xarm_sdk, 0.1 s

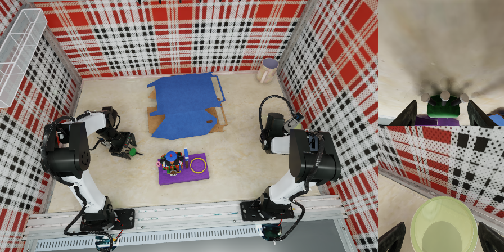R 325 -482 81, 43 -81 -40, -88 -48 2, 94. L 283 244 19, -14 -38 -91, 95 -32 -1, 65. Camera -111 3 874, 51 -3 -86, -6 -100 0
right.set_servo_cartesian([324.5, -482.3, 80.6, 177.8, -66.6, -59.3])
right.set_gripper_position(842)
left.set_servo_cartesian([283.3, 244.3, 18.8, -179.2, 23.8, 71.4])
left.set_gripper_position(586)

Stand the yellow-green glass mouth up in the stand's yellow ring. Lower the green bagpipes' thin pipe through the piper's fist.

right.set_servo_cartesian([324.2, -481.6, 81.2, 178.6, -66.6, -60.0])
right.set_gripper_position(849)
left.set_servo_cartesian([283.4, 243.3, 20.7, -179.7, 23.8, 71.2])
left.set_gripper_position(592)
